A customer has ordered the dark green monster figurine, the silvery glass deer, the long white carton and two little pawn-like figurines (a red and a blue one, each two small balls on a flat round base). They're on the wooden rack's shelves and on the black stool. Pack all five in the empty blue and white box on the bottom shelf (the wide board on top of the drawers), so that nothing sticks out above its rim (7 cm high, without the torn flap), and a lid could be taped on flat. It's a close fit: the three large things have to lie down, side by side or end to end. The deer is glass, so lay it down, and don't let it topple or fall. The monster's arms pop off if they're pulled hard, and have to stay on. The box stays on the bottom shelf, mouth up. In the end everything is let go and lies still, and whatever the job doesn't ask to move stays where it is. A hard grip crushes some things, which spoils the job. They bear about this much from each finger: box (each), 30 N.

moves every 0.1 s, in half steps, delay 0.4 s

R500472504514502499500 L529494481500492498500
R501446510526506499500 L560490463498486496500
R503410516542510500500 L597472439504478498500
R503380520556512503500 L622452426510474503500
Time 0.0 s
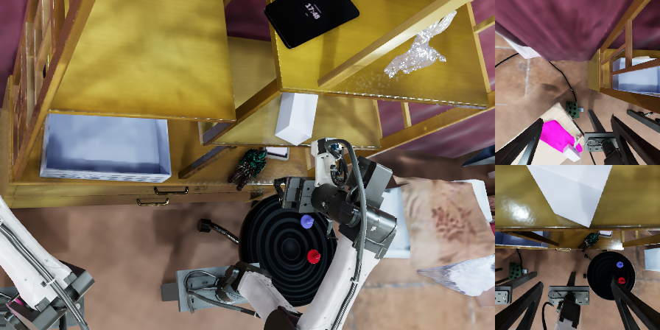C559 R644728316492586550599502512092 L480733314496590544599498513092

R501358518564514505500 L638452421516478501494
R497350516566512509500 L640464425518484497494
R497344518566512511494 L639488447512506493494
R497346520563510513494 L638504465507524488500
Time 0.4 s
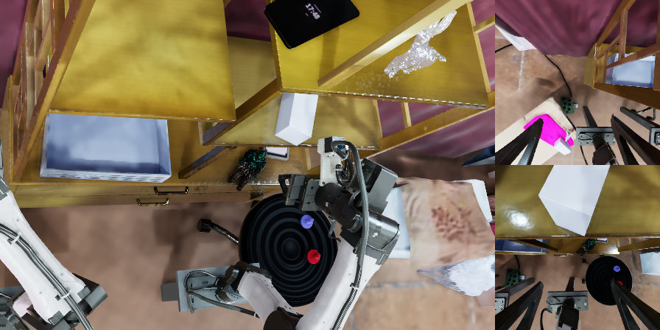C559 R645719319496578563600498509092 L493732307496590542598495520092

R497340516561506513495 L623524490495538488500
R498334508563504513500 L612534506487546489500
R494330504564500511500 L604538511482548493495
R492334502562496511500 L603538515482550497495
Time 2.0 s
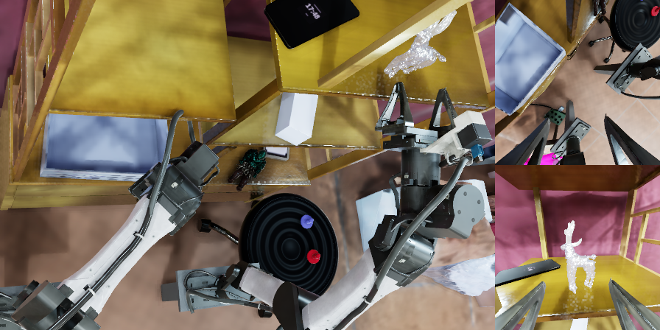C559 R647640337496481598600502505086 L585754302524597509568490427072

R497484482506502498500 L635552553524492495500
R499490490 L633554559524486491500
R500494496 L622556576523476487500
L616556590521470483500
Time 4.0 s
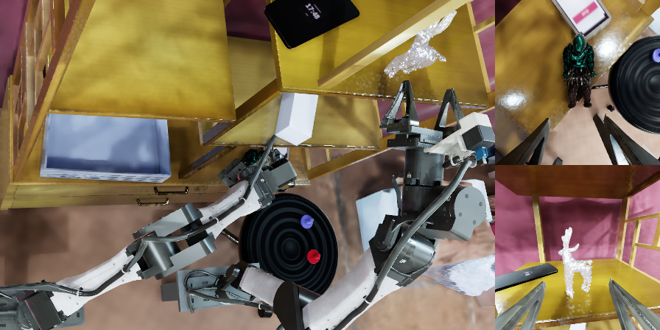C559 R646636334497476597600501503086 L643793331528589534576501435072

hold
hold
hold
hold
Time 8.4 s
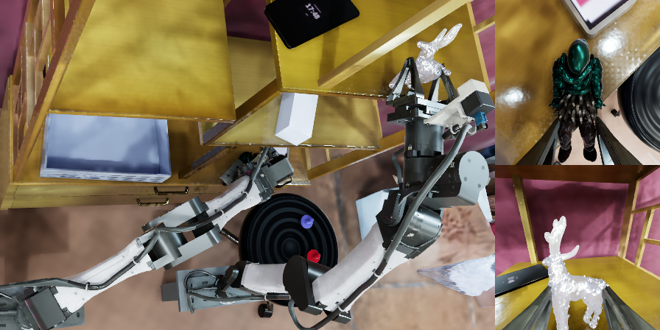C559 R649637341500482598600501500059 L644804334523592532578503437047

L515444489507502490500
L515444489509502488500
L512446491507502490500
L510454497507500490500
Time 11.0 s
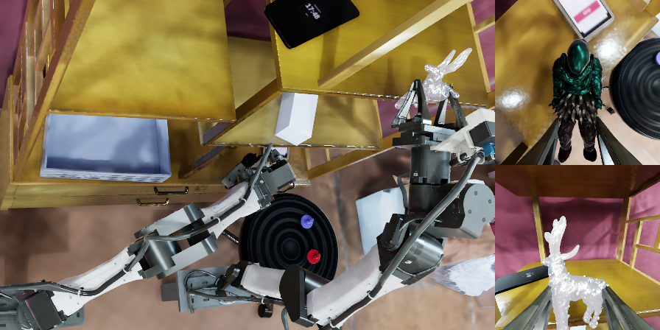C559 R646634334496478598600501504059 L644795331528589535577501437047

R457540480484492495500 L395418433497546516500
R428562456479482487500 L387434436491546516500
R413570439479478481500 L383448438487544513500
R409580437479470475500 L377456446486542509500
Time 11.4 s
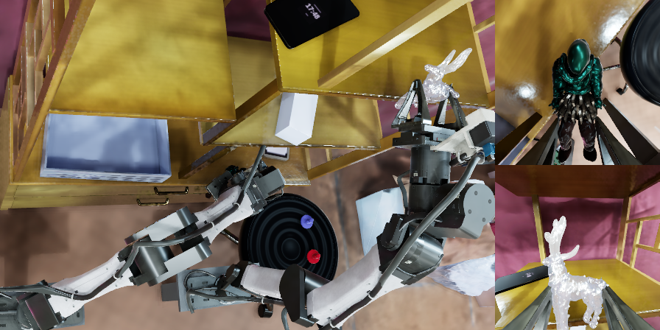C559 R646634334496479598600501504059 L627792320516595528567510426047

R415586444480468469500 L372458449484540505500
R424594466478466467500 L374460450480538499500
R425594478478466463500 L374464452478534493500
R424600492478464461500 L376472452477528487500
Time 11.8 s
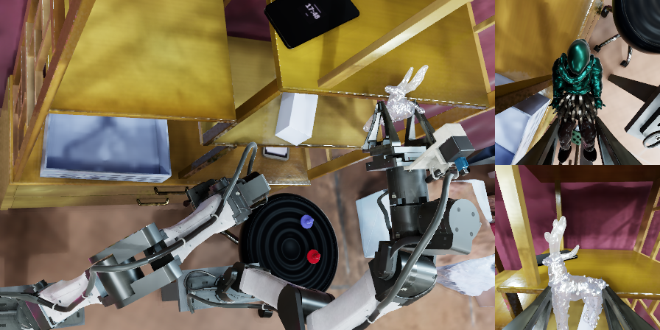C559 R629644322477490597597496523059 L606782310511597520549512414047

R424598492480464459500 L376476452475524483500
R429596486484464457500 L380478452477518475500
R427592482486464457500 L384480452481514471500
R423598488486464453500 L388480448492508466500
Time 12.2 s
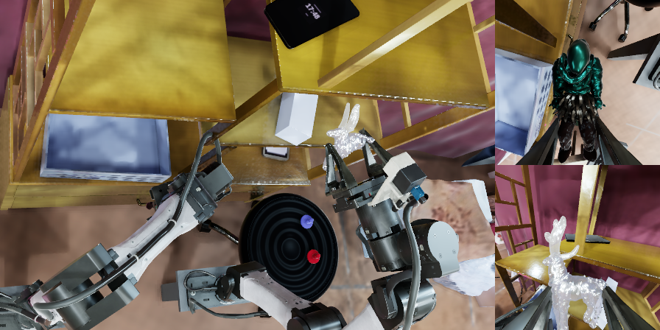C559 R614657313452505588587485548059 L582776304512599510538505408047

R418604496487466449500 L395480447500504464500
R416610500487468445500 L397482447510498464500
R416616502487470441500 L398486449518494469500
R422620504491474439500 L400500459521494473500
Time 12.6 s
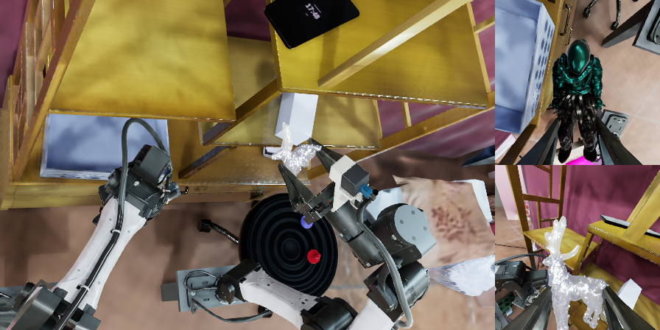C559 R602670308435523573568475569059 L558772298521598503541494409047

R428618506495476440500 L401512469521494475500
R431626515495482436500 L415516478523500477500
R439628517497484434500 L431512482525504479500
R443634527499490432500 L470504494523514483500
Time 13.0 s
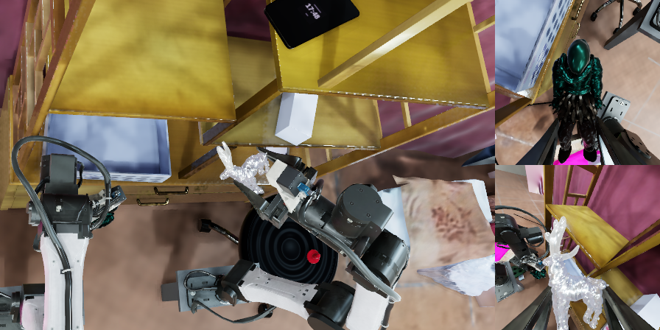C559 R588687307432547556545466583059 L534770290529595514556495417047

R446638533503492432500 L502498504519516485500
R452640542505496434500 L520496509513514485500
R458640548507500436500 L522496509509508482500
R459634552511502438500 L522498507507502482500
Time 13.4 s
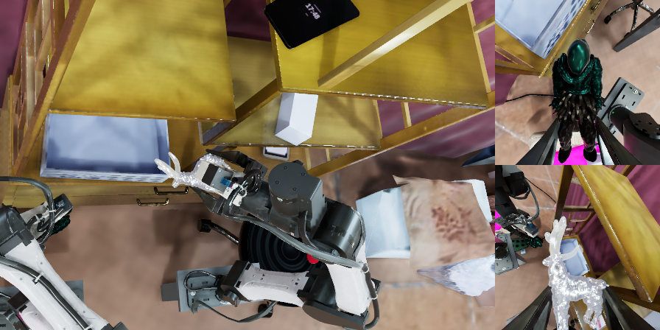C559 R576706309445569547524459588059 L518773285531592523563498422047

R461634552513502439500 L522498507505500480500
R467634554519500441500 L518496509505500484500
R471634555523500443500 L512496509505500490500
R489634558514506457500 L508496504504498494500
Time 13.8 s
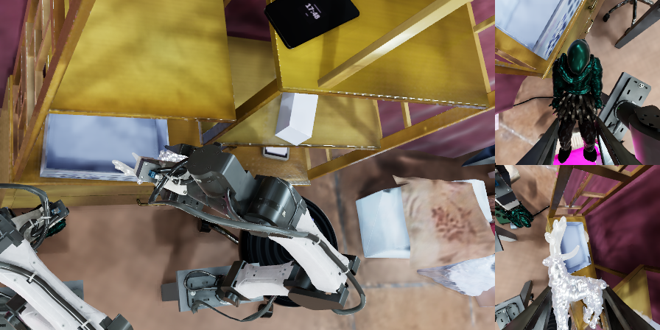C559 R568727317468582547510454588059 L518773285533591524558501418047

R503634560504512470500 L504498502
R509630567490518492500
R510628577484522505500
R494616576481520521500
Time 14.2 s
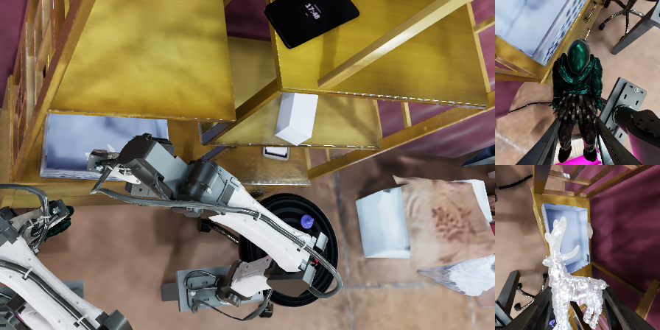C559 R560749326489584553499447585059 L520772286538589526558499418047

R477608567478516533500
R466588546480510535500
R462576530482506533500
R476558505485502519500
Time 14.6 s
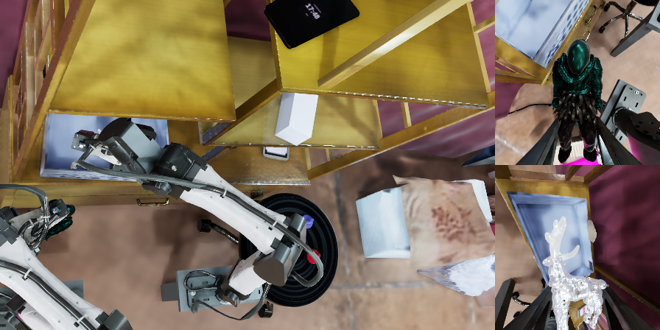C559 R559766341490584553513448585059 L520772286539588527558499419047

R489546487486500505500
R501538482488500497500
R503534486490500497500
R503534488490500495500
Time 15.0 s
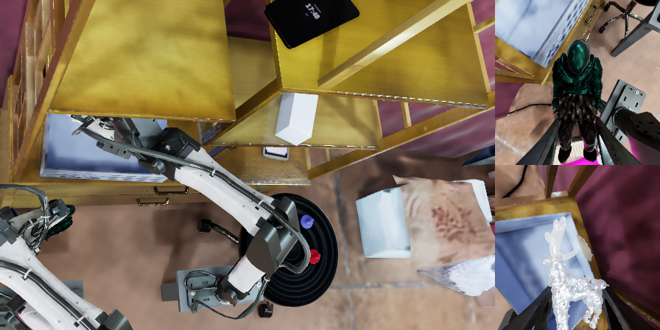C559 R553773351475581552528455585059 L520772286539588527558499419047

R503532488492500496500
R503528490492500496500
R504518492
R500508494
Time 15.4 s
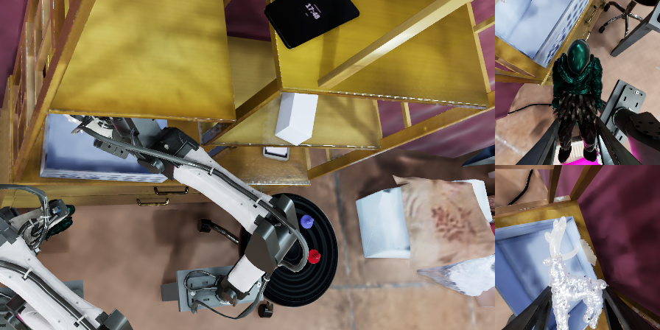C559 R553774350474582550528457586059 L520772286539588527558499419047

R502504496
R502502496
hold
hold
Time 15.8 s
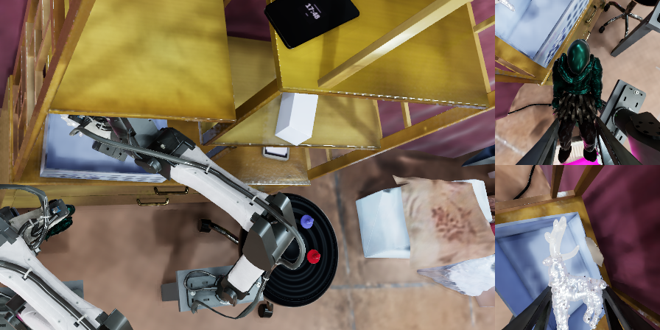C559 R553778349475584548528459587059 L520772286539588527558499419047

hold
hold
R498520506502500502500
R495540510504498504500
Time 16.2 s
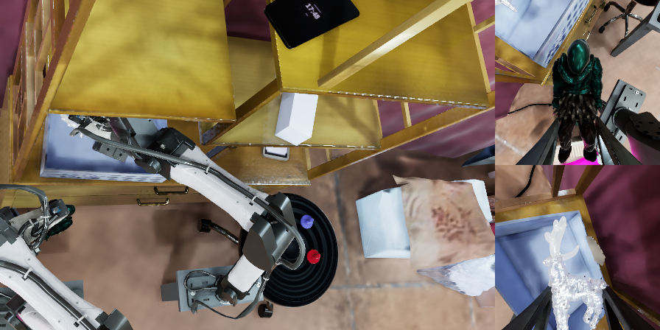C559 R553778349475584547528459587059 L520772286539588527558499419047

R495556514504498506500
R499562516504496506500
R501556518504496506500
R501550518504496504500
R499540516504496504500
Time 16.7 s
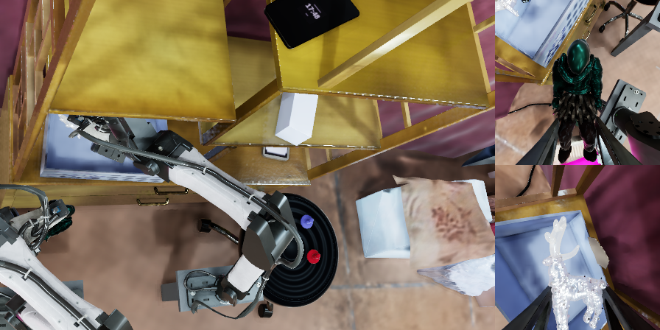C559 R552783349473583549529459586059 L520772286539588527558499419047

R497532516504496504500
R499528516504498506500
R499526516504498506500
R499526514
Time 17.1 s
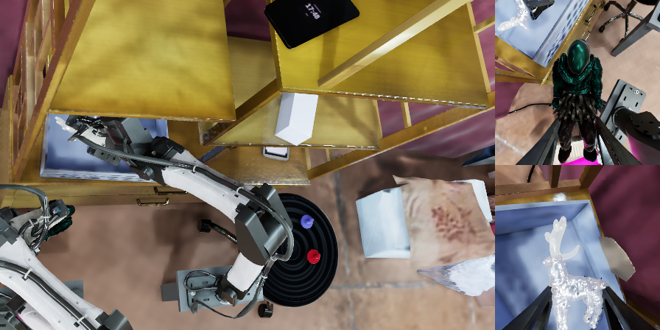C559 R552793351469581549530459586059 L520772286539588527558499419047

R499524512502498504500
R499518512
R499514512
R499506512
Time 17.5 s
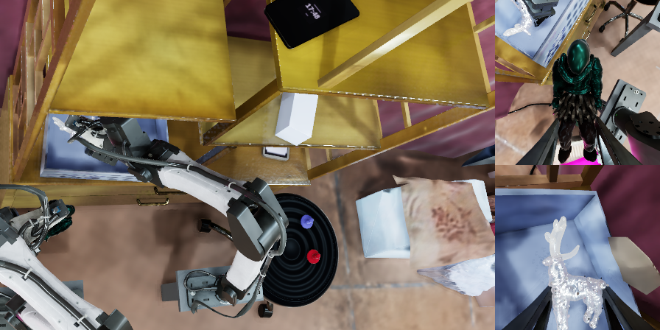C559 R551798352467580550531459586059 L520772286539588527558499419047

R501504510
R502504508
R502504508
R504504506
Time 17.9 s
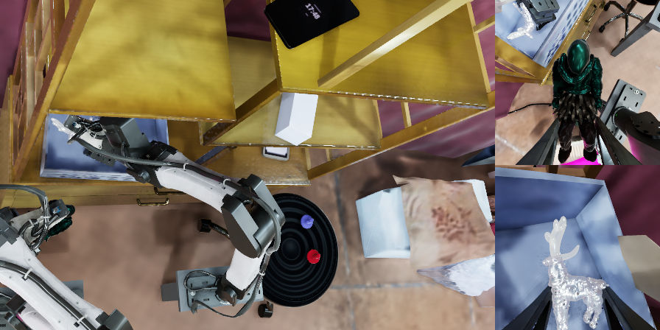C559 R551800353465579550532460586059 L520772286539588527558499419047

R504504504
R504504502
R504504502
R504504502
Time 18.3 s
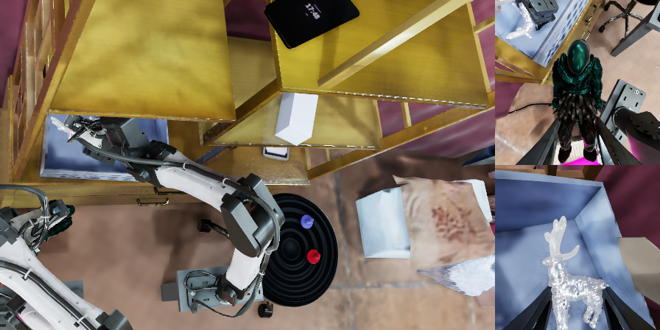C559 R551800353465579550532460586059 L520772286539588527558499419047

R504504500
R502502500
hold
R504502500
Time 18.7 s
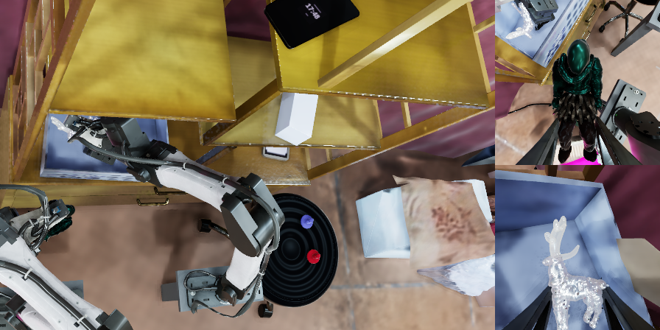C559 R551800354464579550531459586059 L520772286539588527558499419047

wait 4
R502502500500500500514
R502502500500500500507
R500500498500500500508
R498502494
R498502494
R498502494
R499488490
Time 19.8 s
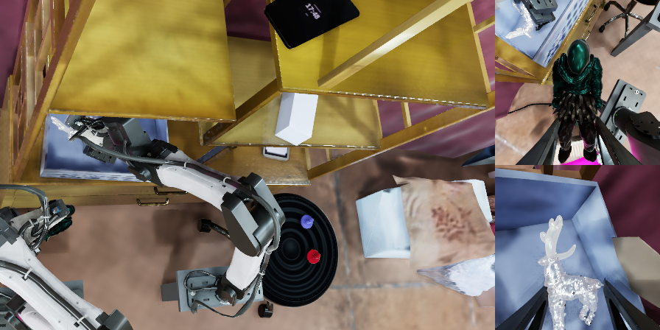C559 R551800355464578551532459585068 L520772286539588527558499419047

R501474486
R495446486502498498500
R489416485
R487388485506498498500
R483362487510500499500
R475328483514498501500
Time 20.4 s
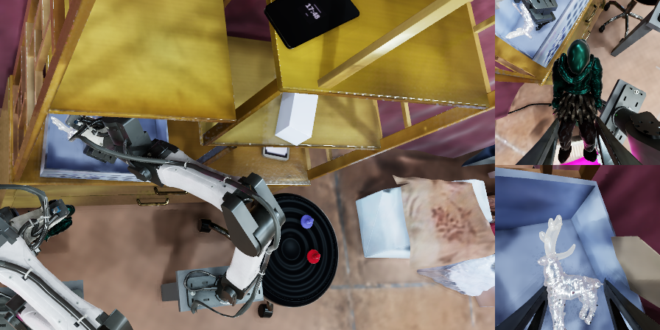C559 R552800354466580550531460586071 L520772286539588527558499419047

R475312477516498503500
R511350448512494499500
R544396418506492494500
R577434400501492490495
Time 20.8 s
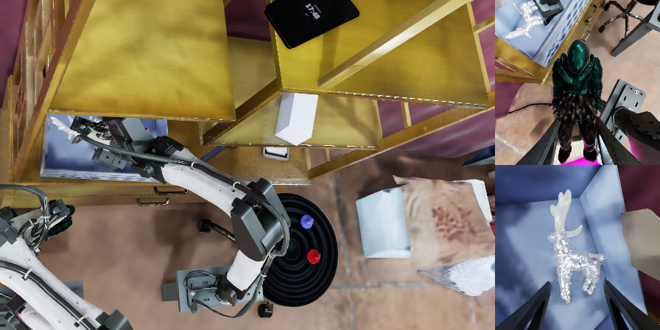C559 R557793348478587543526462589071 L520772286539588527558499419047

R596462391495490488495
R605480399493492490494
R609488407492494492500
R614500418490498493494
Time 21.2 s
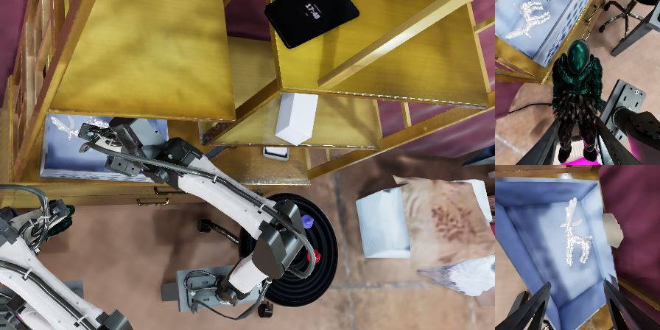C559 R566780337484590541519462590069 L520772286539588527558499419047

R616510426488502493500
R623518438486514495494
R625524444484522497500
R626528454486534501495 L503488512506510508500
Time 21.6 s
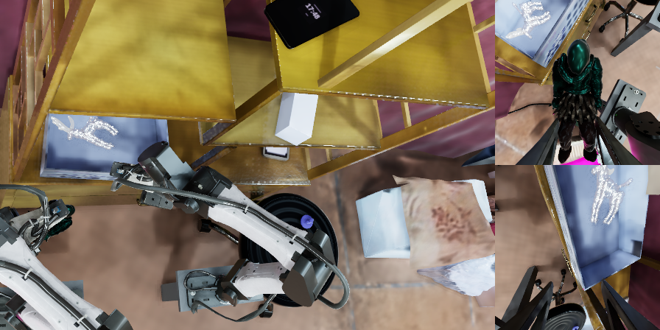C559 R587782320495594533513468594062 L520772286539588527558499419047

R624530460488542503500 L505476524511518519500
R614528468492550504495 L516470537515530525500
R602524473496554504500 L522464545519536529500
R585518484502556506495 L532462550521540529500
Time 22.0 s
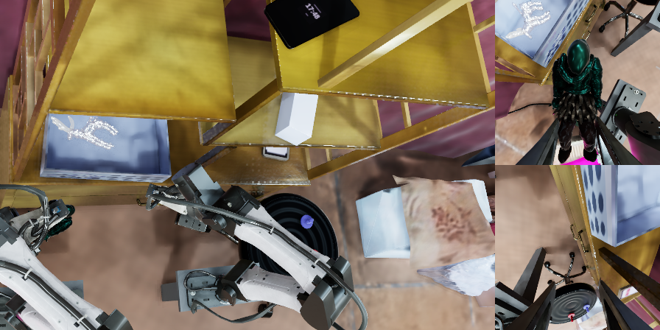C559 R612789310507597524524475594056 L520772286539588527558499419047

R576514494506558506500 L537460550521542529500
R568510501510560507500 L545456554523540529500
R562506509514562507500 L549452559527538527500
R557504515516564507495 L558458577523534523500
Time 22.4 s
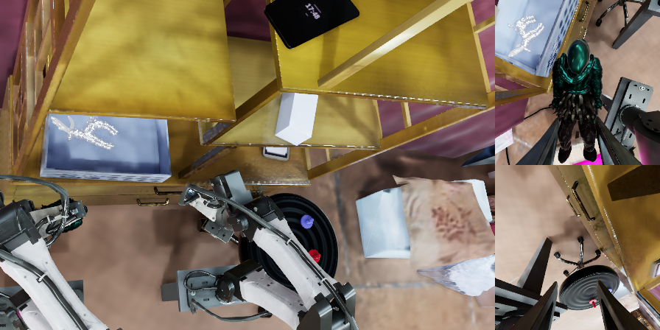C559 R632795305515598515553479582050 L526770291534591526539511409047

R557504515516564507495 L565466593519532521500
R557504515518564507500 L562486613505520516500
R557502515520564507500 L556502621497508514500
R559498517524564505500 L551512631495500512500
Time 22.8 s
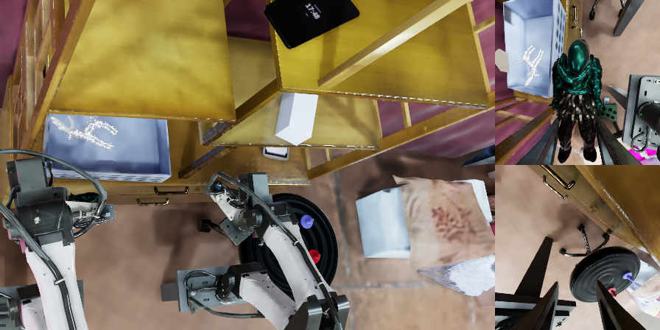C559 R645798304519598511578478559046 L536765300529591528510526404047

R559498517524564505500 L551514633497496510500
R561496517526564505500 L553512635501492510500
R563496517528564505500 L557510637505492510500
R565494517530564506500 L555514633507490510500
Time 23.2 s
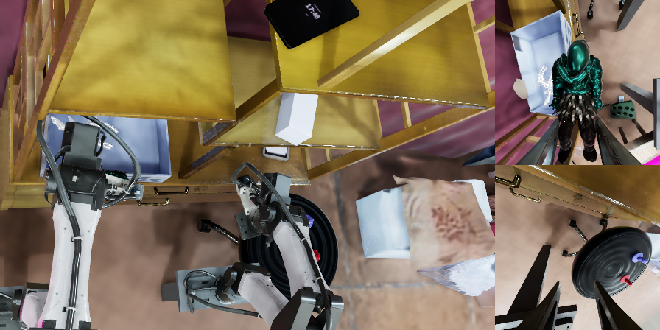C559 R656800306522597510593476526044 L547767317527594523496524403047

R565494515532562508500 L553518629508488508500
R575482524536562506500 L546520611508488508500
R582470534542560502500 L541518596508488508500
R588466533544558500500 L527504565510492507500
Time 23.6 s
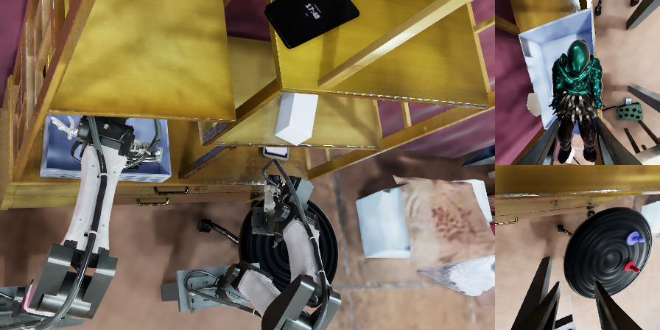C559 R668801307527596513596475489044 L556772338523595520497522402047

R592460533548558498500 L516494543510494505500
R597460529548556498500 L509486528510498503500
R599458525550554499500 L511484527510500503500
R591466523546548498500 L511484527510500503500
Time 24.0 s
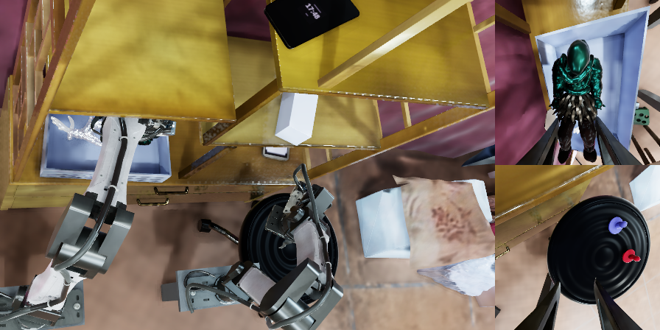C559 R682802307531594516586479454044 L561778351518596520501520402047

R581474520544542498500 L511484525510500503500
R561504529532528500500 L509490518508500502500
R548528535522516501500 L505496510
R524522531514506503500 L502500506
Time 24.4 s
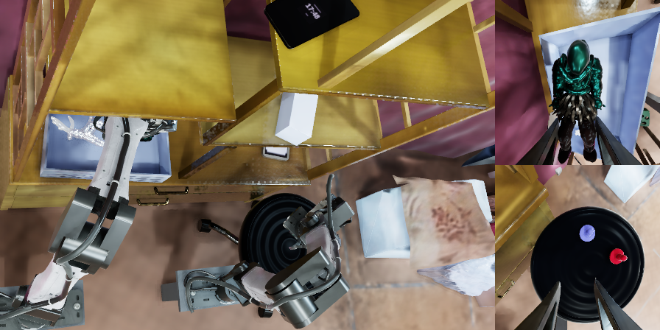C559 R696802306539590522567489426044 L562778352518596521503521402047

R513500523512504503500
R513478521514502497500
R515474521514502495500
R513476521512502497500
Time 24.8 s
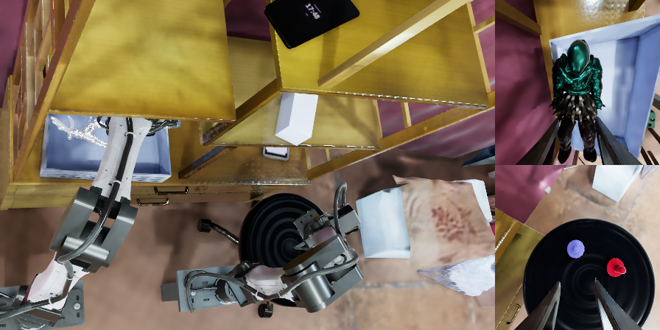C559 R704808308540588524558496418044 L563777354517596524502524403047

R509478520510500497500
R509478518510500497500
R511478517508500494500
R511478515506500494500
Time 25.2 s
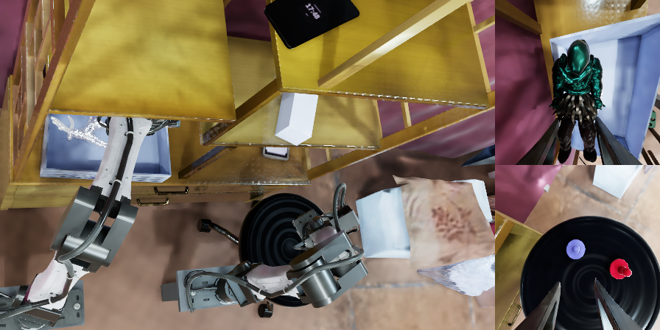C559 R704808308540588526557498418044 L562776354517595525502525403047

R511482511504500494500
R510486508
R504494504
R502496502
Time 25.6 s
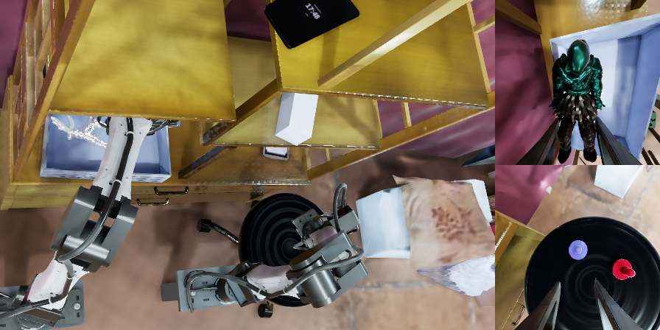C559 R704808309540587528556501417044 L562776354517595525502525403047

hold
hold
hold
hold
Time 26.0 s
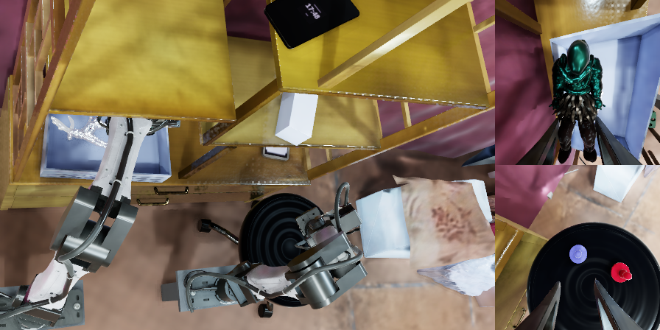C559 R705806310542586529556501417044 L562776354517595525502525403047

hold
L502532494496502500500
L503562488494502502500
R514512509 L503586482490504503500
R529524518 L500604470482504505500
R533538520 L501594476486504503500
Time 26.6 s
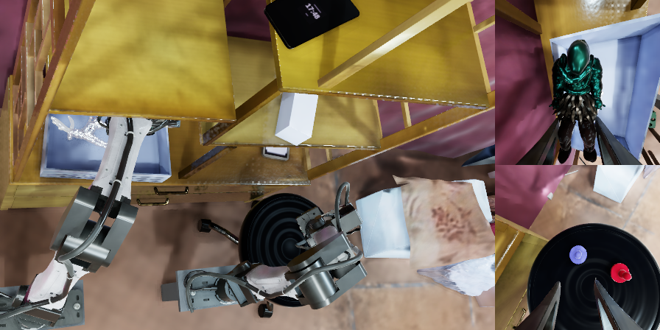C559 R706806310542586529556501417044 L563776355517595526502526404047

R523552513496500506500 L501580480488504503500
R516552509496500506495 L501564482490504503500
R514550509496500506495 L501558484490502503500
R510548507496500506494 L504542494494502502500
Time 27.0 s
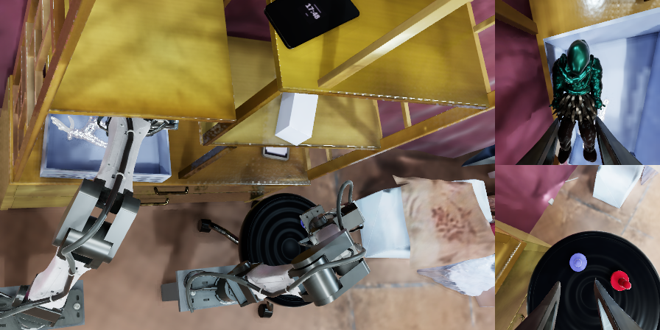C559 R710807314544584531556501417044 L564787356517595526501526403047

R510550507496500506500 L506532504496502502500
R502540500496500506500 L504530500
R496530496496500506500 L502526500
R492522494496500506500 L500516500
